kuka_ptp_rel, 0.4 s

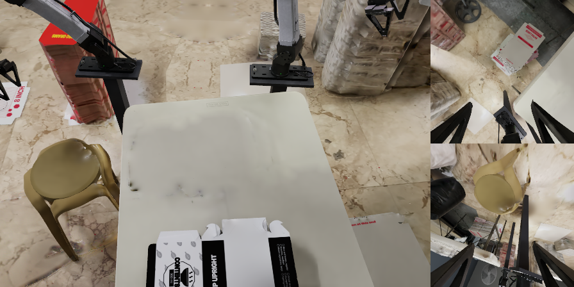R joints -75 128 88 -71 -17 3, 136 -613 739, 21 40 -89, -96 -10 -27, 92. L joints 65 77 100 -85 7 12, 132 552 1053, 30 38 -88, 78 -62 0, 92. Camera 957 133 1597, -59 -3 -80, -6 100 1

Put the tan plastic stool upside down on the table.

R: PTP_REL {A1 -5.35, A2 8.84, A3 -0.36, A4 4.32, A5 -1.41, A6 3.44}
L: PTP_REL {A1 3.19, A2 0.04, A3 0.04, A4 -0.03, A5 0.10, A6 0.09}
